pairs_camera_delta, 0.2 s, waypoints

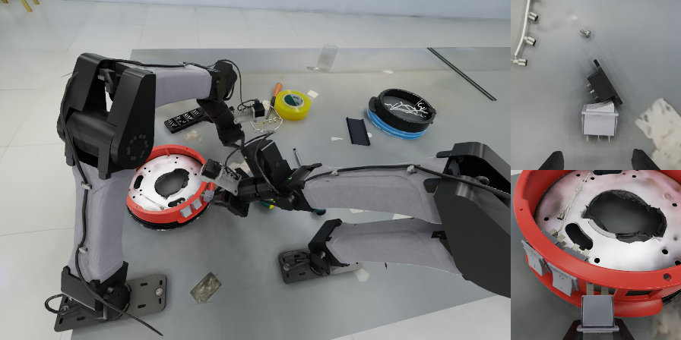R -101 70 548, -83 22 52, 15 -80 58, 24. L -52 -96 682, 36 45 82, 26 80 -55, 52. Camera 555, 9 -57 -81

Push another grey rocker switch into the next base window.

R: position x=-3 y=-2 z=+0 rotation rx=+0.2 ry=+0.0 rz=-0.1 grip=-24 | L: position x=+0 y=+0 z=+0
